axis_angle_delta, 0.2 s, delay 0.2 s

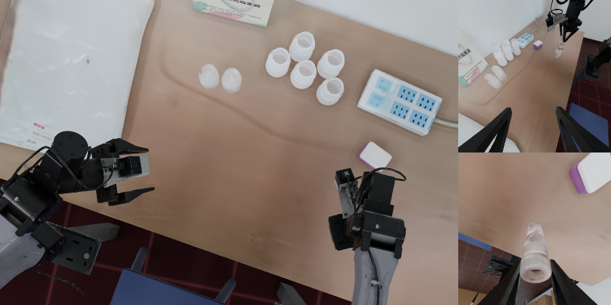R 249 -284 136, -1 -2 -100, 54 -84 1, 44. L 219 134 236, 38 -74 -56, -88 -47 1, 70. Camera 208 -39 1412, 8 3 -100, 33 -94 0

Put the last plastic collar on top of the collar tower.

right position: 0.1 0.0 -0.4; rotation: 0.16 -0.99 0.01 1.1; gripper: 3.3
left position: 0.0 0.0 0.0; gripper: 7.1
